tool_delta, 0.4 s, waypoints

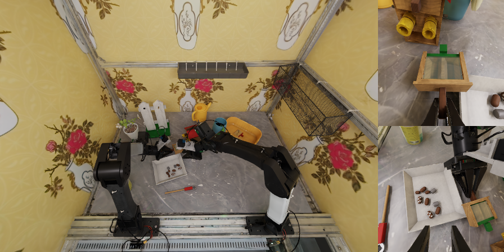R -29 673 364, -73 68 -2, -8 -5 100, 26. L -123 766 439, 82 51 25, 37 -14 -92, 7. Camera 802, -1 77 64, 100 1 0

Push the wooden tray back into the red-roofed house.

R495521477475509521494 L502451530512505512493
